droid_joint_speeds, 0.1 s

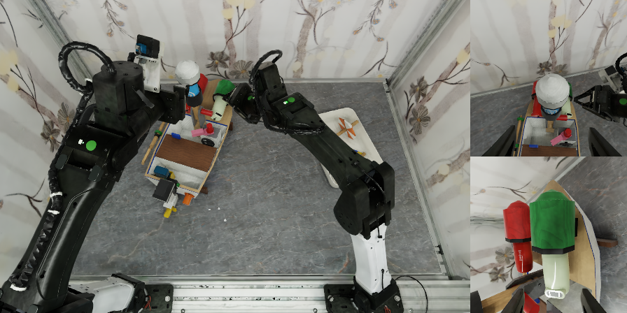R joints 31 126 121 -31 -11 63, 506 43 194, 53 56 -63, -20 -64 -74, 51. L joints -20 82 96 -38 -2 -3, 405 175 390, 86 -26 -43, -29 -96 -1, 72. Camera 2 36 858, 45 0 -89, 0 -100 0

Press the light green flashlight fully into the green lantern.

[-0.01, -0.09, -0.09, 0.09, -0.01, -0.01, 0.45, 0.04, -0.08, -0.07, -0.01, 0.06, 0.03, 0.27]
